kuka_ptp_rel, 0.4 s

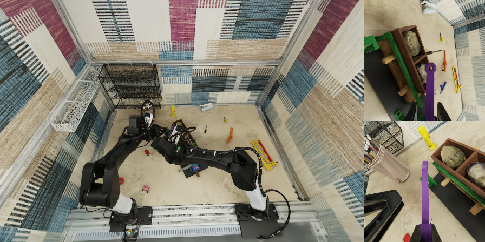R joints 64 120 98 -25 45 73, 343 121 167, 84 11 -54, -20 -85 -48, 11. L joints -6 87 56 -9 43 -35, 386 151 183, 48 -73 -48, -10 -60 79, 23. Camera -111 61 889, 62 -2 -78, -3 -100 0

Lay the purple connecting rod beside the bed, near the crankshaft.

R: GRIP(0.0)
L: PTP_REL {A1 -0.14, A2 0.23, A3 0.21, A4 -0.08, A5 -0.06, A6 -0.06}
L: GRIP(22.5)
